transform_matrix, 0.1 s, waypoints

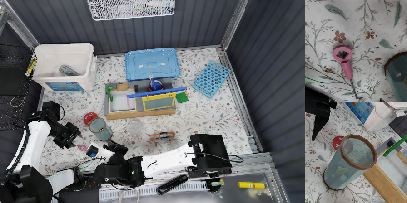R 122 136 175, 80 45 -40, 60 -65 46, 30. L 173 296 100, -4 -20 -98, 78 -62 9, 40. Camera -91 -49 923, 46 -3 -89, -10 -99 -2
right matrix: 0.057 0.600 0.798 0.122 0.610 -0.653 0.448 0.136 0.790 0.462 -0.403 0.175; gripper: 0.030
left matrix: 0.626 0.778 -0.043 0.173 0.758 -0.620 -0.203 0.296 -0.184 0.095 -0.978 0.100; gripper: 0.040

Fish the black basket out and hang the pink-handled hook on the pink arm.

right matrix: 0.057 0.603 0.796 0.123 0.606 -0.655 0.453 0.135 0.794 0.456 -0.403 0.175
left matrix: 0.485 0.861 -0.152 0.157 0.823 -0.508 -0.253 0.294 -0.295 -0.002 -0.955 0.104
